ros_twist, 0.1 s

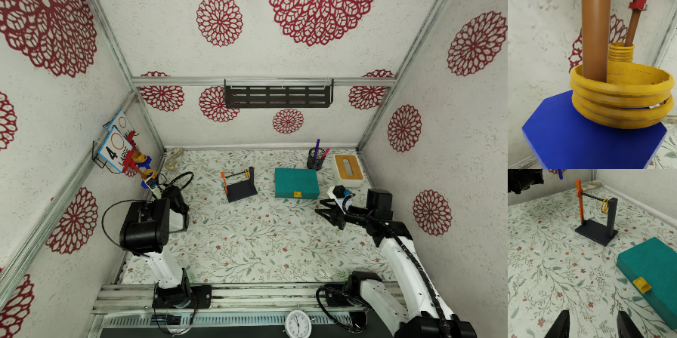R 244 -191 222, 51 76 -40, 83 -56 -2, 37. L 386 466 150, 65 76 -8, 76 -64 15, 19. Camera -127 54 885, 64 -1 -77, -1 -100 0

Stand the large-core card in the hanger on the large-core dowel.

right_twist: {linear: {x: 0.000, y: 0.000, z: 0.000}, angular: {x: 0.00, y: 0.00, z: 0.00}}
right_gripper: {position: 0.038}
left_twist: {linear: {x: -0.005, y: 0.059, z: -0.003}, angular: {x: 0.00, y: -0.01, z: 0.05}}
left_gripper: {position: 0.000}
